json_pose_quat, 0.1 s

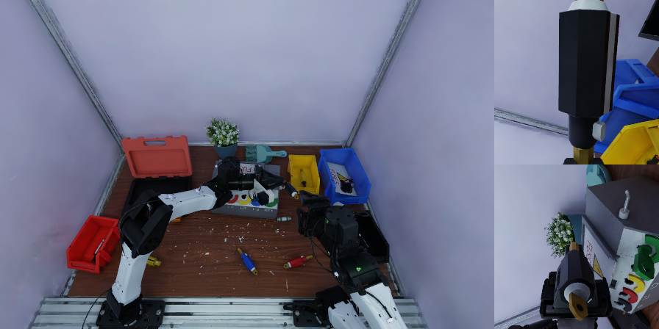R 248 -226 263, 89 27 -37, -39 5 -92, 65. L 359 -175 221, 7 -100 -5, -37 3 -93, 10. Camera -117 -69 877, 64 1 -77, 0 -100 -1
{"right": {"position": [0.248, -0.226, 0.263], "rotation": [0.478, -0.622, 0.545, -0.297], "gripper": 0.065}, "left": {"position": [0.359, -0.175, 0.221], "rotation": [0.108, 0.161, -0.708, 0.679], "gripper": 0.010}}

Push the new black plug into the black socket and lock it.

{"right": {"position": [0.247, -0.224, 0.263], "rotation": [0.480, -0.623, 0.542, -0.295], "gripper": 0.066}, "left": {"position": [0.358, -0.176, 0.225], "rotation": [0.107, 0.152, -0.705, 0.684], "gripper": 0.000}}
